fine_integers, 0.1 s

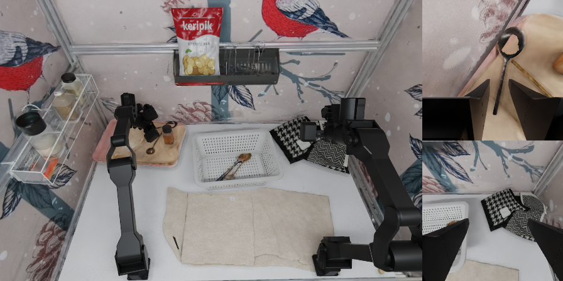R 356 -309 295, 76 -1 -65, -1 -100 0, 86. L 618 340 56, 54 -32 -78, -79 -51 -33, 27. Camera -199 71 899, 65 -1 -76, -2 -100 0
35636,-30888,29515,28512,-215,13061,8600,61830,34011,5590,-25211,15444,-10319,2686

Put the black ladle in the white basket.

35635,-30905,29521,28495,-227,13077,8600,61918,33820,5082,-25195,15413,-10352,2686
